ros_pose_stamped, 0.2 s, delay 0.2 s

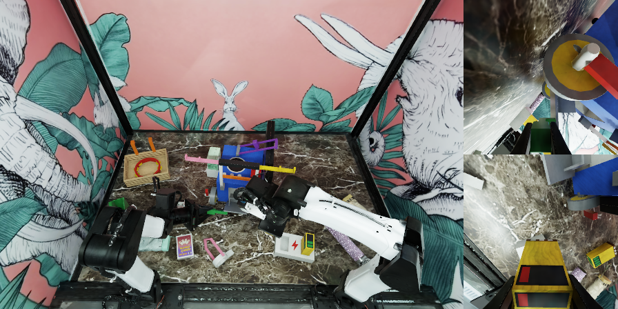R 185 -73 182, 21 -3 -98, 89 -41 20, 51. L 281 139 53, 37 -83 -43, 66 -9 74, 18. Camera -122 55 888, 63 0 -77, 0 -100 1
right_pose: {position: {x: 0.1853, y: -0.0731, z: 0.1821}, orientation: {x: 0.836, y: 0.538, z: 0.082, w: 0.069}}
right_gripper: {position: 0.0506}
left_pose: {position: {x: 0.2809, y: 0.1386, z: 0.0533}, orientation: {x: 0.736, y: 0.413, z: -0.051, w: 0.534}}
left_gripper: {position: 0.0179}

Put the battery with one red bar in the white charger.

right_pose: {position: {x: 0.1696, y: -0.0999, z: 0.1591}, orientation: {x: 0.784, y: 0.615, z: -0.010, w: 0.087}}
right_gripper: {position: 0.0401}
left_pose: {position: {x: 0.2809, y: 0.1387, z: 0.0533}, orientation: {x: 0.736, y: 0.414, z: -0.052, w: 0.533}}
left_gripper: {position: 0.0048}
